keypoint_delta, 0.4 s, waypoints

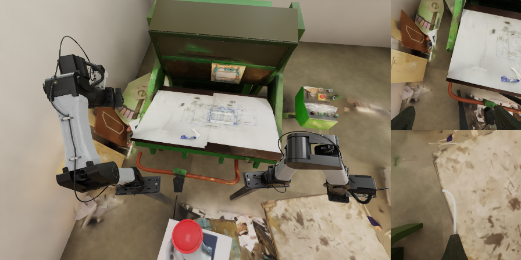R 629 822 95, 54 83 -11, -23 2 -97, 1. L -345 542 412, -2 88 48, 100 0 5, 92. Camera 1021, -1 89 46, 100 1 0

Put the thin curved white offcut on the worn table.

R545529391470501425456500443 L500500500500499500500499500
